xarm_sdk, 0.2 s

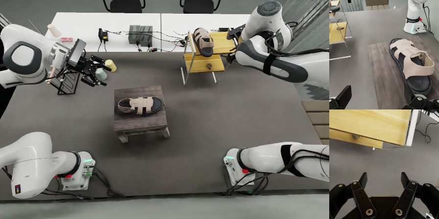R 555 -471 350, 26 -25 -93, 25 -92 32, 75. L 390 253 395, -9 -77 -63, -99 11 0, 88. Camera -22 -8 932, 40 -3 -92, -2 -100 2
right.set_servo_cartesian([554.9, -470.5, 349.8, 161.2, -10.0, 18.4])
right.set_gripper_position(724)
left.set_servo_cartesian([389.8, 253.4, 395.3, -179.9, -51.1, -96.6])
left.set_gripper_position(850)

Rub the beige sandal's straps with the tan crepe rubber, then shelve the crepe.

right.set_servo_cartesian([544.3, -458.5, 325.5, 150.6, -14.6, 28.7])
right.set_gripper_position(657)
left.set_servo_cartesian([389.6, 253.4, 395.2, -180.0, -51.1, -96.5])
